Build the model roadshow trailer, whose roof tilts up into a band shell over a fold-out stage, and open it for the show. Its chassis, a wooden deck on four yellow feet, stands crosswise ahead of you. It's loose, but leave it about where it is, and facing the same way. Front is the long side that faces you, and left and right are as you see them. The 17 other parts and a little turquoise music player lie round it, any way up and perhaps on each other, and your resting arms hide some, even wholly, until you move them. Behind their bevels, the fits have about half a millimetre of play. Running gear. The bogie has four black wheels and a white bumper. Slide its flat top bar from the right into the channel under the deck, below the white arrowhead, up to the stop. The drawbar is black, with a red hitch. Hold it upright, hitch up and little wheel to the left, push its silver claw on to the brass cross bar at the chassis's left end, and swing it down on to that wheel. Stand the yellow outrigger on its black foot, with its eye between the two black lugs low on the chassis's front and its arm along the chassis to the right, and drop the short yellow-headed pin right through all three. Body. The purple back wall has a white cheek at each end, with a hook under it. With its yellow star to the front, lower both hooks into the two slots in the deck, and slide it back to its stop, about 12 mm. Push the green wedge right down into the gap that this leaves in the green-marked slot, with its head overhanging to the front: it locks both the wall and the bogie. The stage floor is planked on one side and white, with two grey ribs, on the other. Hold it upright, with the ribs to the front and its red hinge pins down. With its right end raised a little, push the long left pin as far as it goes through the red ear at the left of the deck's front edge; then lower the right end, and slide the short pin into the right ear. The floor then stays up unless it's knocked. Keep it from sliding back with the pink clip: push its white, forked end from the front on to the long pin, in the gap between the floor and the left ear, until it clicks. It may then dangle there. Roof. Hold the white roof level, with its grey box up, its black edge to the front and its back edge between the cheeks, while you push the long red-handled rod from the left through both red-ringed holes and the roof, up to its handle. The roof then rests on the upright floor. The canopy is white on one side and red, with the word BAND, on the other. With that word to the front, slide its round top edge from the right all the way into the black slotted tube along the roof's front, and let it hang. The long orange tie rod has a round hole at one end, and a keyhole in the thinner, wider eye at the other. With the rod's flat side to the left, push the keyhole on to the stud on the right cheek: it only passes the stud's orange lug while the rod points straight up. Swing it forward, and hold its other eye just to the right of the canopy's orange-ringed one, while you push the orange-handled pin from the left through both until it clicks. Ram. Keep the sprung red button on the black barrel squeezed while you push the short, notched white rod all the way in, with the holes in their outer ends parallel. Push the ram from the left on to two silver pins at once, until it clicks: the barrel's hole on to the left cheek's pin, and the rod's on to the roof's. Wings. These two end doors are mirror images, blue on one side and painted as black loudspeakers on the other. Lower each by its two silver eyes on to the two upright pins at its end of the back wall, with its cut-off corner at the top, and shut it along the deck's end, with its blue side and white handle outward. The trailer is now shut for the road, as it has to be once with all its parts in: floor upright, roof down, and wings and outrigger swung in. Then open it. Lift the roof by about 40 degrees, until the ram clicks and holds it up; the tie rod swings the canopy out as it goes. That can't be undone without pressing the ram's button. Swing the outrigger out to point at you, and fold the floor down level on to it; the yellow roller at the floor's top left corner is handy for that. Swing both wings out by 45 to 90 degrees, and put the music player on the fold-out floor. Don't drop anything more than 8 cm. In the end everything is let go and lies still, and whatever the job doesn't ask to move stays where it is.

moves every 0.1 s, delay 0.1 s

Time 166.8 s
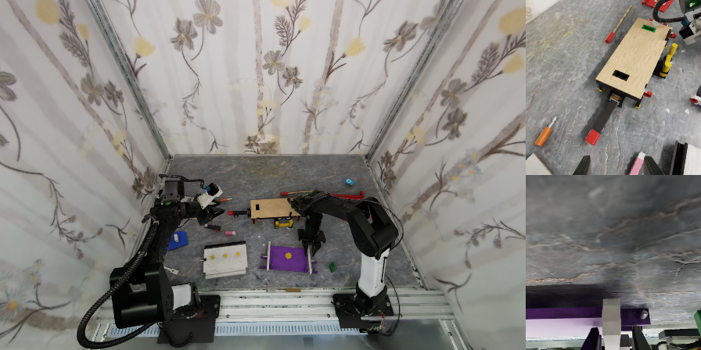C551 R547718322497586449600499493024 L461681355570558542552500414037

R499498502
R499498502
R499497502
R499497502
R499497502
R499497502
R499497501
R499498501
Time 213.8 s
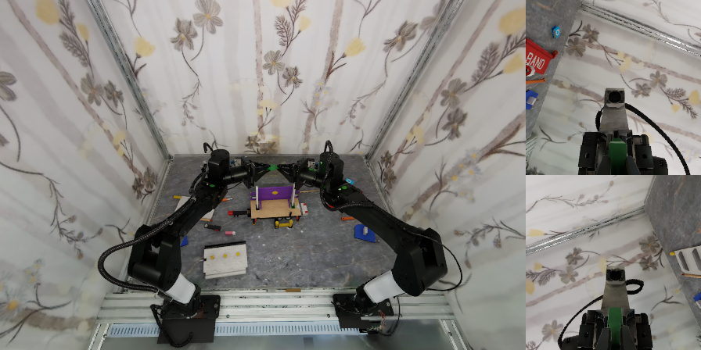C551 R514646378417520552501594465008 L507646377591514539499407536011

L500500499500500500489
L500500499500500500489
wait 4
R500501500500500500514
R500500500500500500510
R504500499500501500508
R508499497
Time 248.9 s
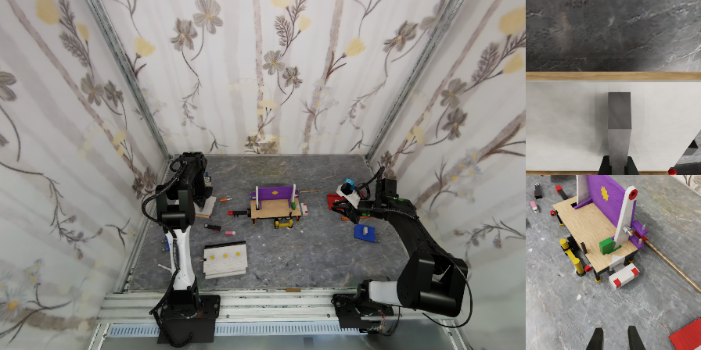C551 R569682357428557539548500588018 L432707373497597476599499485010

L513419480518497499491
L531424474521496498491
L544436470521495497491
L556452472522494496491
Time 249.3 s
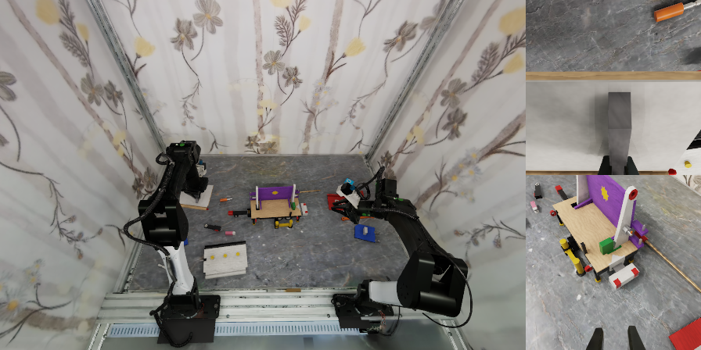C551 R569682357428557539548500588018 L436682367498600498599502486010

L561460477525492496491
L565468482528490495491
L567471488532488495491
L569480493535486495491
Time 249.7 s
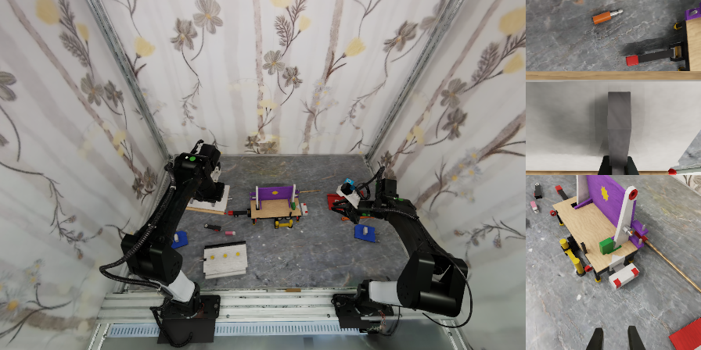C551 R569682357428557539548500588018 L461667352503597524599500485010

L570486498537484495491
L571496503538482494491
L572501508540480492491
L570508512541480490491
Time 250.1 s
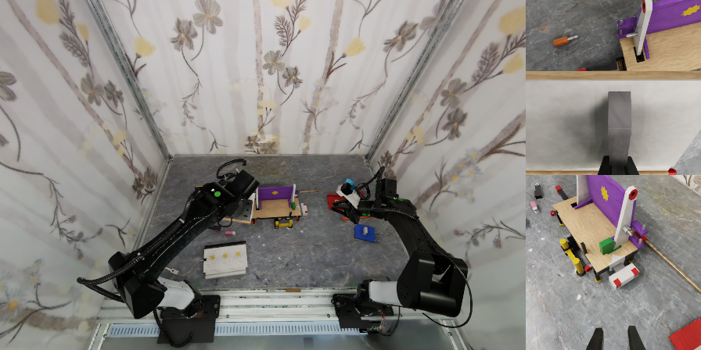C551 R569682357428557539548500588018 L486668342505586550599503486010

L570511514543480489491
L570520519542480489491
L571526519541481488491
L567530523540483488491
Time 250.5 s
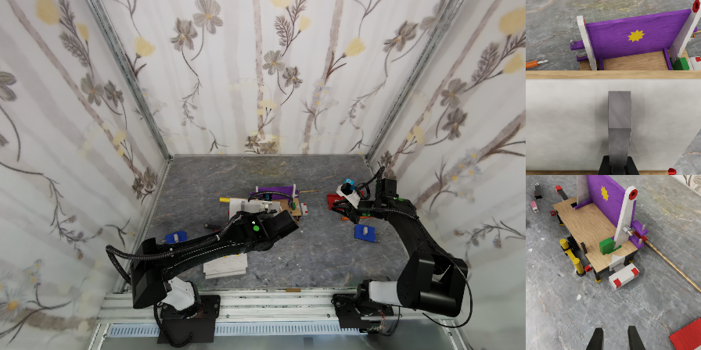C551 R569682357428557539548500588018 L509679340502567575600503494010

L564530525540485487491
L555528534537486487491
L547527540533488488491
L531514540526490489491
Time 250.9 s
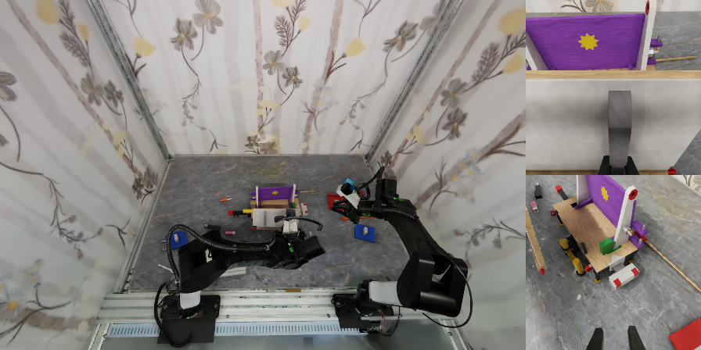C551 R569682357428557539548500588018 L528696346500544590600499501010

L519502538521492491491
L508490533516492492491
L503489526513493494491
L501494517509494497491
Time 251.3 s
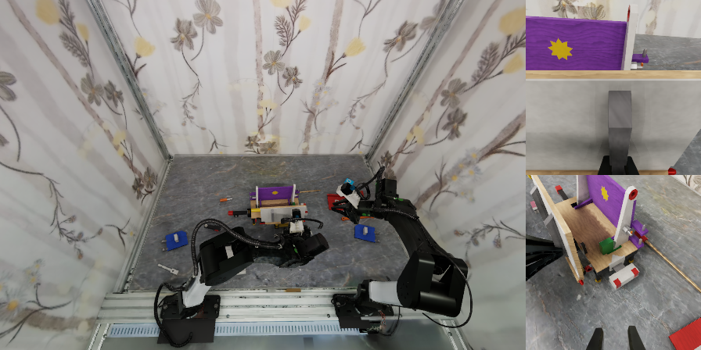C551 R569682357428557539548500588018 L532698355500533594600492503010

L500497511507495499491
L499498508506495499491
L499499507506495499491
L498499507506495499491
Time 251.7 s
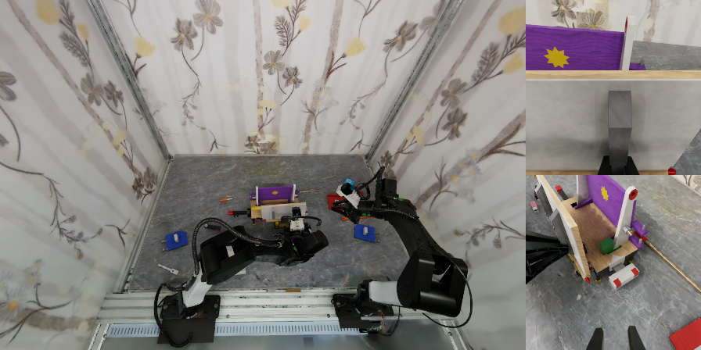C551 R569682357428557539548500588018 L533697356501532595600490503010

L498500507506495500491
L497501507505495500491
L496501507505494501491
L496502506505494501491
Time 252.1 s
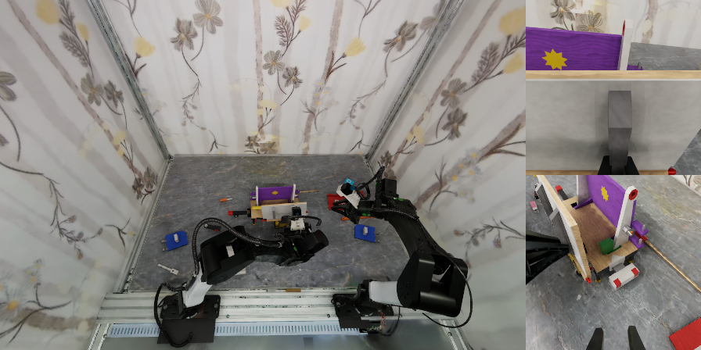C551 R569682357428557539548500588018 L533697356501531595599490502010

L496502506505494500491
L496502506505494500491
L496501506505495500491
L496502506505495500491
L496501506505494500491
L496502506505494501491
L496502506505494501491
L496502506505495501491
L496502506505495500491
L496502506505495500491
L496502506505495500491
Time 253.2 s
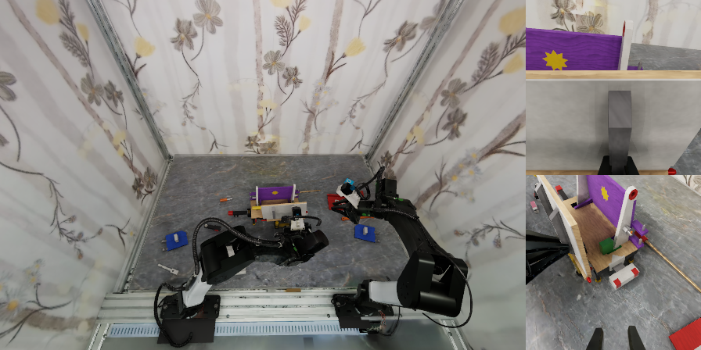C551 R569682357428557539548500588018 L534697356501530595599490502010

L496502506504495501491
L496503506504495501491
L496503506504495501491
L496503506504495501491
L496503506504495501491
L495502504505494501491
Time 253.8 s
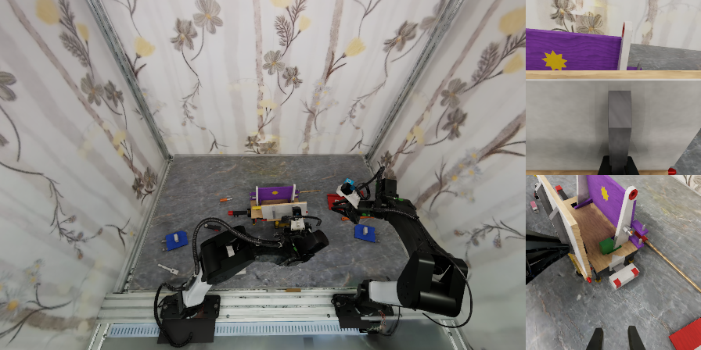C551 R569682357428557539548500588018 L533697356500530595599490503010

L494500501506495500491
L496497500505496499491
L497495500505497498491
L496498500503498499491
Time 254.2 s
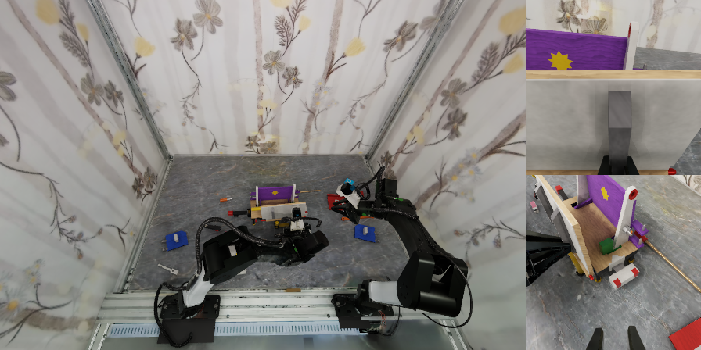C551 R569682357428557539548500588018 L533697357498528596599490505010

L496500500503498500491
L496501499
L496501499
L496502499
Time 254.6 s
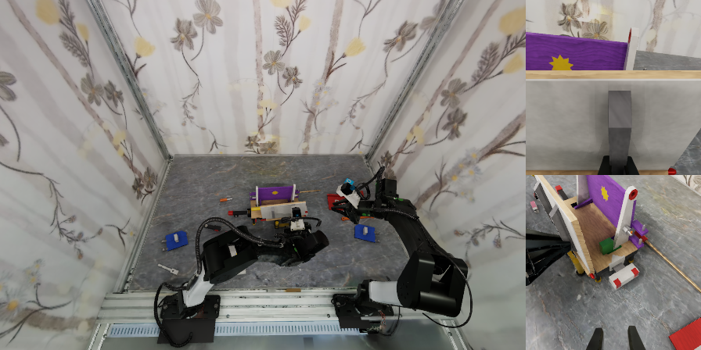C551 R569682357428557539548500588018 L533696357497526596599489506010

L496502499
L496503499
L496503499
L496503499
L496503499
L496503499
L496503499
L496503499
L498502499
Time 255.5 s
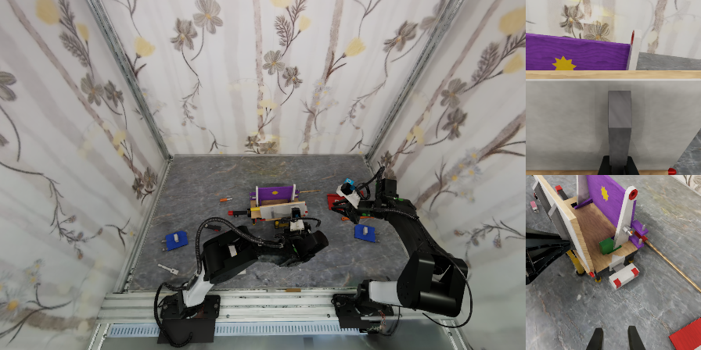C551 R569682357428557539548500588018 L532697357496525597599489507010

hold
hold
hold
hold
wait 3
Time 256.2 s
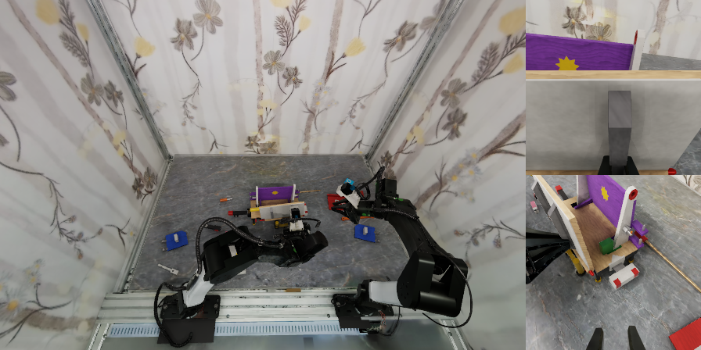C551 R569682357428557539548500588018 L531697357495525597599490507010

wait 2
L499500500
L498500499
L497501500
L496500500
L497498500
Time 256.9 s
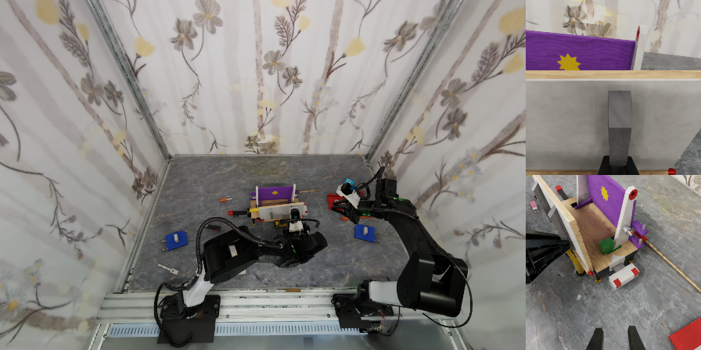C551 R569682357428557539548500588018 L531698357495525597599491507010

L498497501
L499495501
L500494501
L500495501
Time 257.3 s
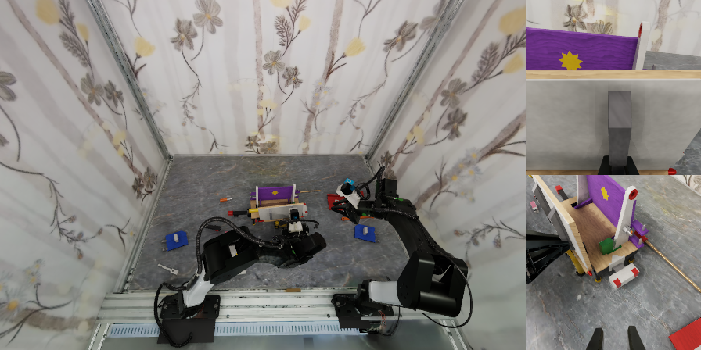C551 R569682357428557539548500588018 L530698357495525597599491507010

L499495501
L499495501
L500495501
L500494501
L500494501
L500495501
L500495501
L500494501
L500494501
L500495501
L500494501
L500495501
L500495501
L500494501
L500494501
L500495501
L500494501
L500494501
L500494501
L500494501
L499495502
L499496503
L498497503
L498498503
L498498502
L499497502
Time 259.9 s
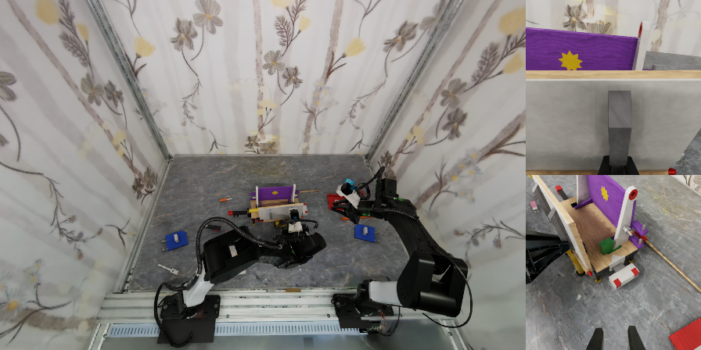C551 R569682357428557539548500588018 L530699357496525597599491507010

L499497502
L499497502
L499497502
L499497502
L499497502
L499497502
L500497502
L500497502
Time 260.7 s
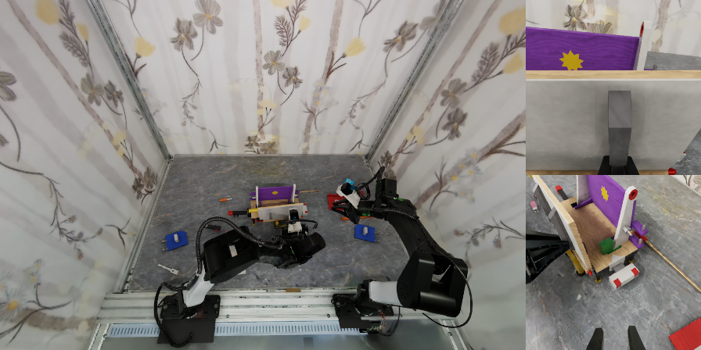C551 R569682357428557539548500588018 L530699357495524597599491507010

L501497501
L501497500
L502497500
L502497500
L502497500
L502497500
L502497500
L501497500
L501497500
L502497500
L501497500
L501497500
L501497500
L501497500
L501497500
L501497500
hold
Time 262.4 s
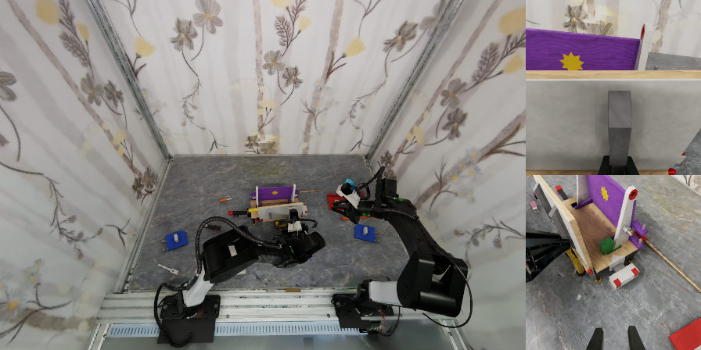C551 R569682357428557539548500588018 L530698357496524597599490507010

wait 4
L499500500
L498499501
L497499501
L497499501
L498499500
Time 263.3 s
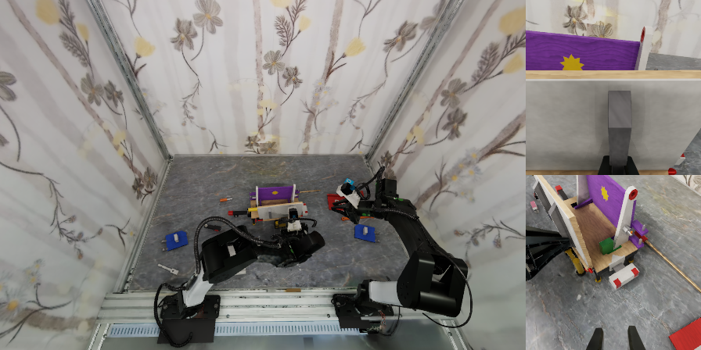C551 R569682357428557539548500588018 L529698358496525597599490507010

hold
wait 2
L499500500
L499500500
L498500500
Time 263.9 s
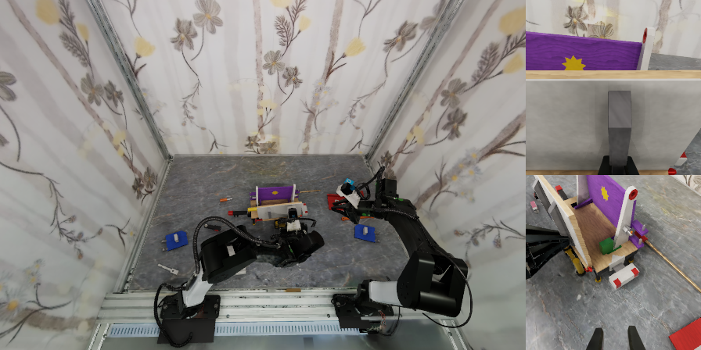C551 R569682357428557539548500588018 L529698357496525597599491507010

L497500500
L496500500
L496500500
L496500500
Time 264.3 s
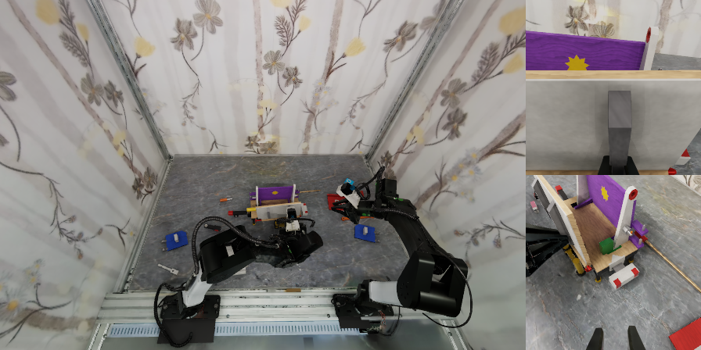C551 R569682357428557539548500588018 L528698357496525597599491507010

L496501500
L495501500
L494502500
L494502500500500501491
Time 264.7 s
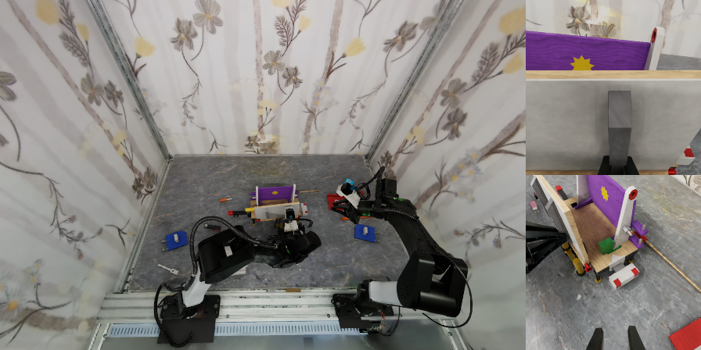C551 R569682357428557539548500588018 L526698357496525597599491507010

L494503500
L494503500
L494502500
L495502500500500500491
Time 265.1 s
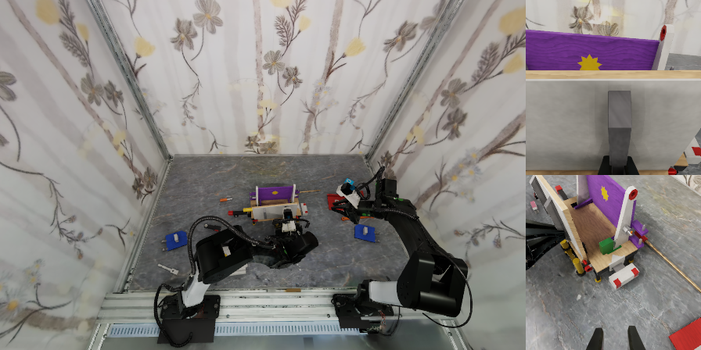C551 R569682357428557539548500588018 L524699357495525597599492507010

L496502500
L498502500
hold
hold
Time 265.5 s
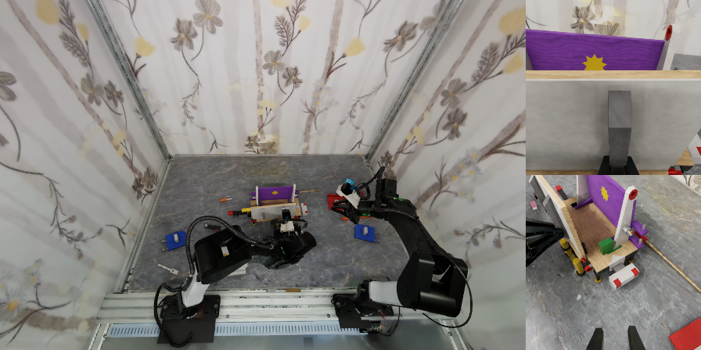C551 R569682357428557539548500588018 L523699357496525597599492507010

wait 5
L501503500499500502491
L501504499
L503506500499500505491
L504508500499500507491
L504509500499500508491
L505510500499500509491
L504510500499500508491
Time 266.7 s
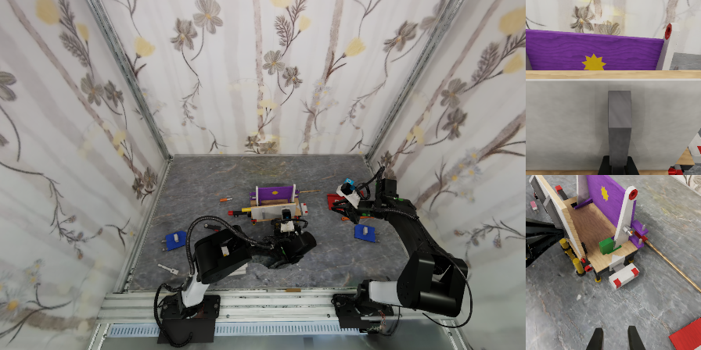C551 R569682357428557539548500588018 L523699357496525597600493506010

L504508500499500507491
L503507500500499506491
L503507500500499506491
L503507500500499506491
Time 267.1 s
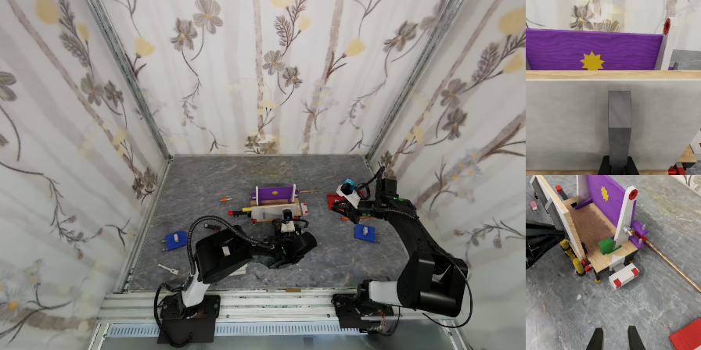C551 R569682357428557539548500588018 L523700357495525597600496506010

L503506500500499505491
L503506500500499505491
L503506500500499505491
L503506500500499505491
L503506500500499505491
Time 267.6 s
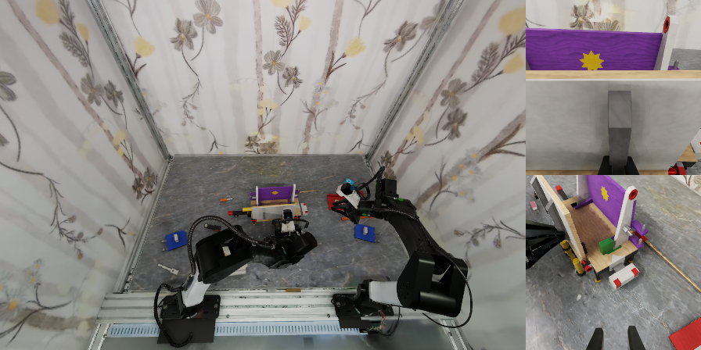C551 R569682357428557539548500588018 L523700357495526597600496506010

L503506500500499505491
L503505500500499504491
L503505500500499504491
L503505500500499504491
L503505500500499504491
L503505500500499504491
L503505500501499504491
L503505500501499504491
L503505500501499504491
L503505500501499504491
L503505500501499504491
L503505500501499504491
L502504500500499503491
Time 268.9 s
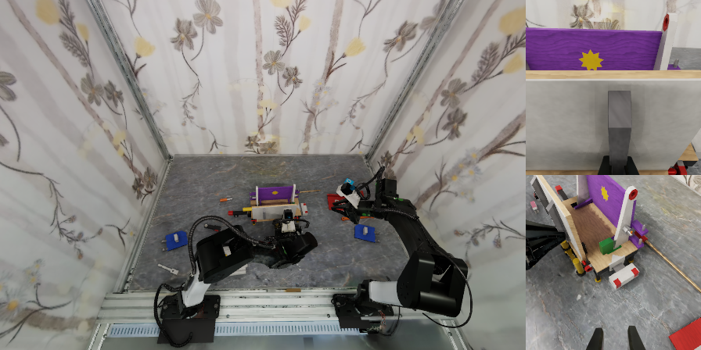C551 R569682357428557539548500588018 L523700357494525597600498507010

L501504500
L501504500
L501504499
L501504499
L501504499499501503491
L501505500499501503491
L501506500499501504491
L502506499498501504491
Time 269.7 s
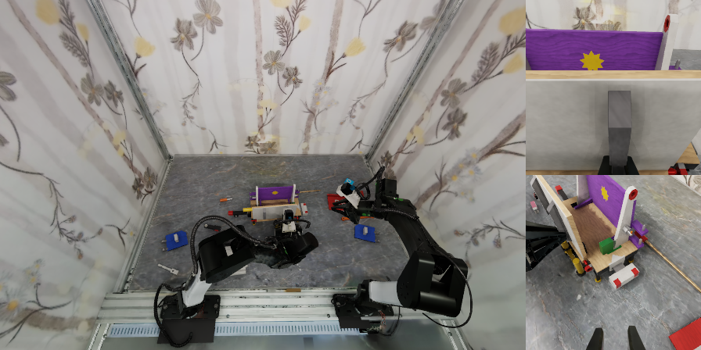C551 R569682357428557539548500588018 L523700357493524597600498508010

L502506499498502504491
L502506499498502504491
L501506499498501504491
L502506499498502504491
L501506499498502504491
L501506500498501504491
L501506499498502504491
L502506499498502504491
L502506499498502504491
L501506499498502504491
L501506499498502504491
L501506499498502504491
L502506499498502504491
L502506499498502504491
L501505499498502504491
L501505499498501503491
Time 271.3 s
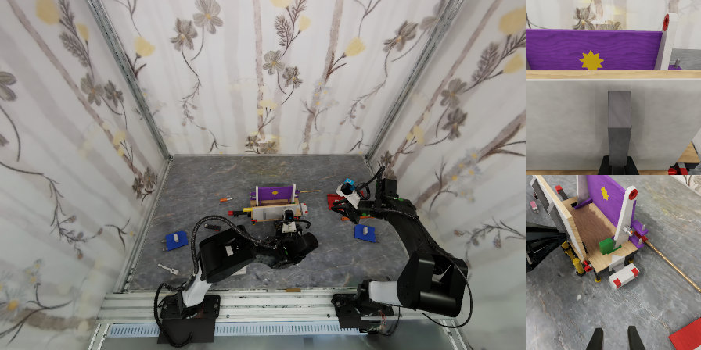C551 R569682357428557539548500588018 L524701357493524597600499508010

L501505499498501503491
L501505499498501503491
L501504500
L501504500
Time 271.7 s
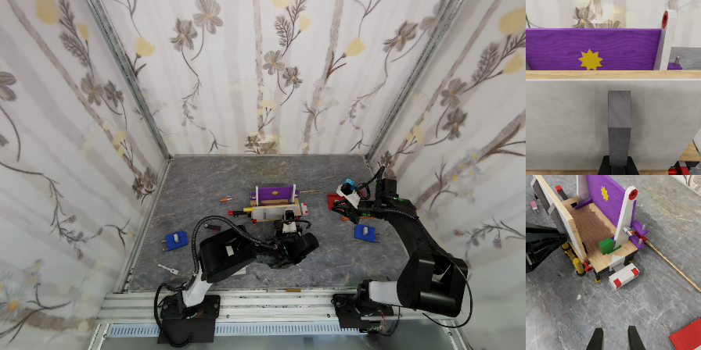C551 R569682357428557539548500588018 L524701357493525597600500507010

L501503500
L501502499
hold
hold
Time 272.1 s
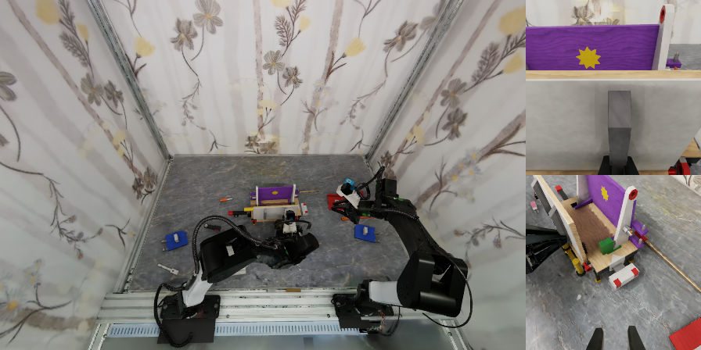C551 R569682357428557539548500588018 L524702357493525597600502507010

hold
hold
hold
L501499500500500498491
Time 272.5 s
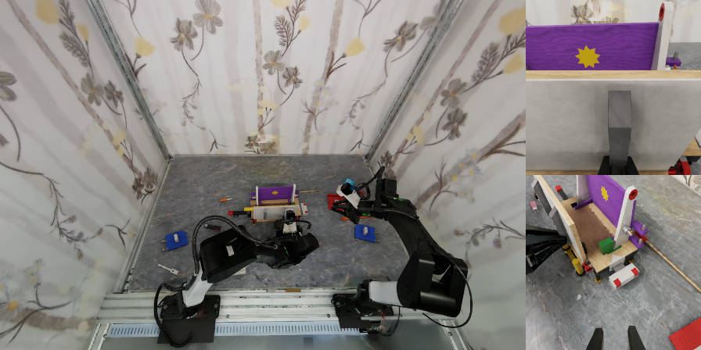C551 R569682357428557539548500588018 L524702357493526596600503506010

L501498501
L501498501501499497491
L502497501501499497491
L502497500501499497491
L501498501501499497491
L501498501501499497491
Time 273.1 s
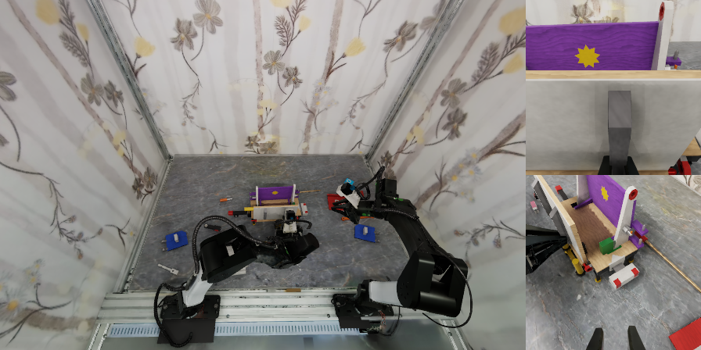C551 R569682357428557539548500588018 L524702357493526596600503506010

L501498501501499497491
L501498501501499497491
L501497501501499497491
L501497501501499497491
L501498501501500497491
L501498501501500497491
L502498500501500497491
L502498500501500497491
L502498500501500497491
L501498501501499497491
L501498501501499497491
L501498501501499497491
L501498501501500497491
L501498501501500497491
L501498500
L502498500501500497491
L502498500501500497491
L501498501501499497491
L501498501501499497491
L501498501
L501498500
L501498500
L501497501501500497491
L501497501501499497491
L502497501502499496491
L502496501502499495491
L502496501502499495491
L502496501502499495491
L502496501502499495491
L502496501502499496491
L502496501502499496491
L502496501502499496491
L501496501501500496491
L502496501501500495491
L501497501501500496491
L502497501501500496491
L502497501501500496491
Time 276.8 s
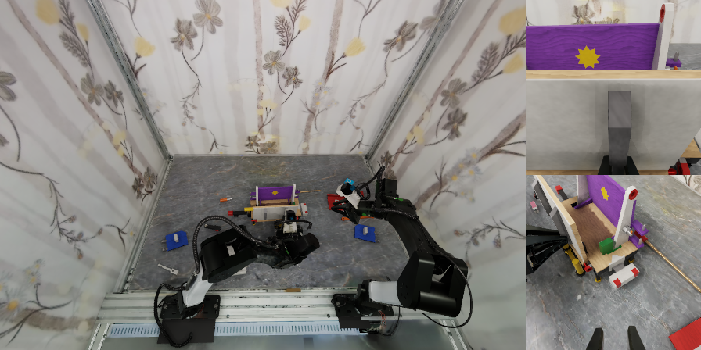C551 R569682357428557539548500588018 L524702357493525596600502507010

L502497501501500496491
L502497500501500496491
L502497500501500496491
L502497500501500496491
L501497501501500496491
L501497501501500496491
L501498501501500497491
L501498500
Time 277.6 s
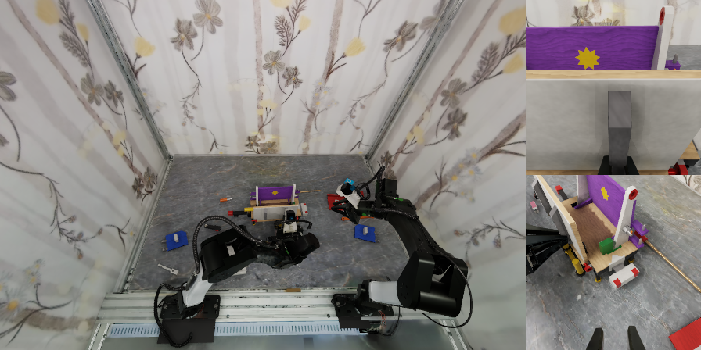C551 R569682357428557539548500588018 L524701357493525597600501507010

L501498500
hold
hold
hold
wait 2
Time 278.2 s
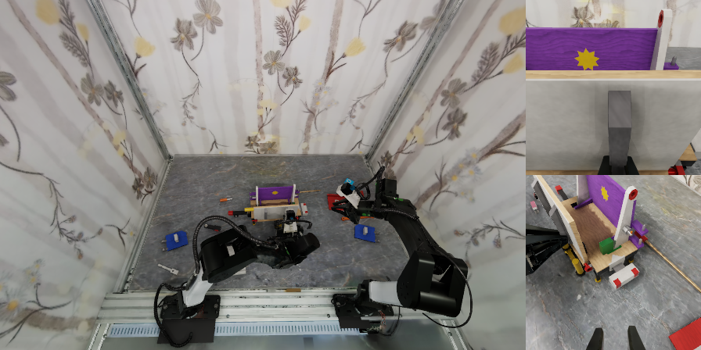C551 R569682357428557539548500588018 L525701357493524597600500507010

hold
hold
L500501500
L501501500
L502501500499500501491
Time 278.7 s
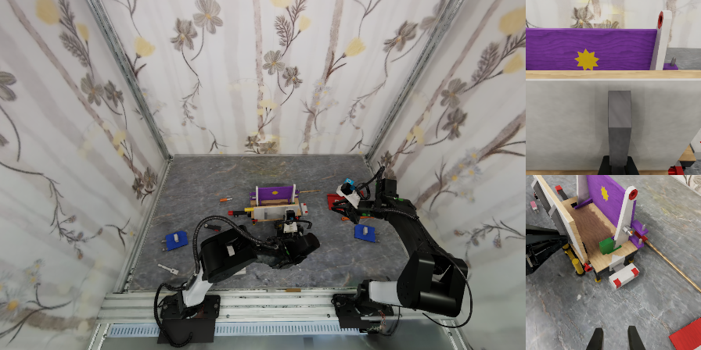C551 R569682357428557539548500588018 L525701357493524597600499507010

L502502500
L503502500
L504503500499500502491
L505503500
L506502501
L507502501
L507502501
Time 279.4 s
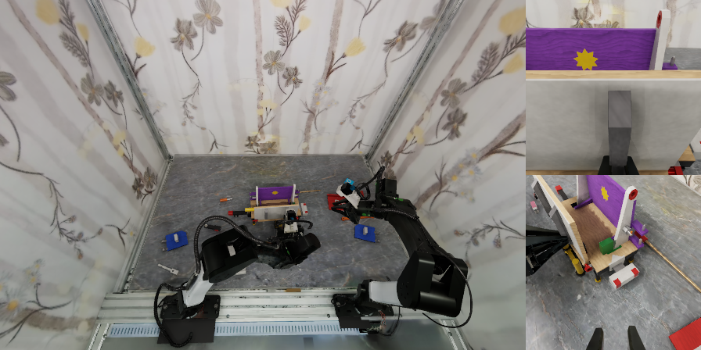C551 R569682357428557539548500588018 L525701357493524597600500507010

L507501501
L507501501
L507501501
L506501501
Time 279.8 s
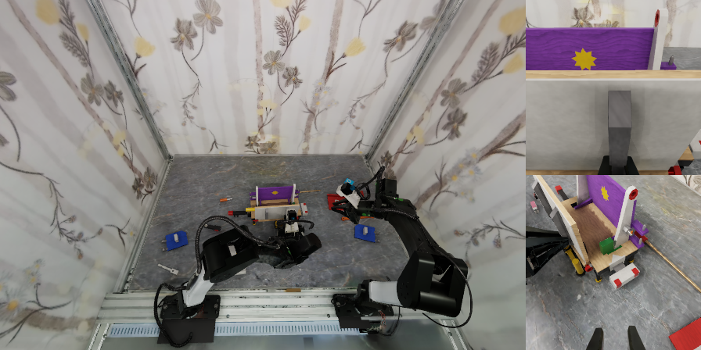C551 R569682357428557539548500588018 L526701357492524597600501508010

L506501501
L506501501
L506501501
L506501501
L506501501
L506501501
L506501501
L506501501
L507501500
L507501500
L509501500
L508501500
